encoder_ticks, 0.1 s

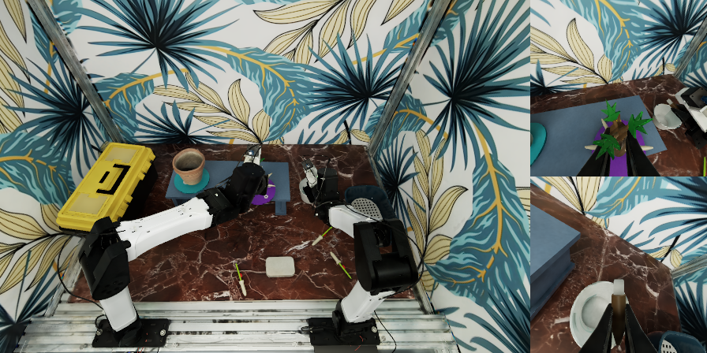R joints 7 95 50 17 7 -26, 471 -264 128, 87 0 -49, 24 -87 43, 15. L joints -52 104 86 -6 -35 -15, 409 -49 264, 91 -23 -35, -25 -97 1, 16. Camera -115 -56 882, 62 -2 -78, -1 -100 2
2126,3132,2612,2242,2125,1752,15,1461,3231,3023,1975,1650,1878,16

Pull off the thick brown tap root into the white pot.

2126,3132,2612,2242,2125,1752,0,1465,3255,3045,1960,1641,1865,0
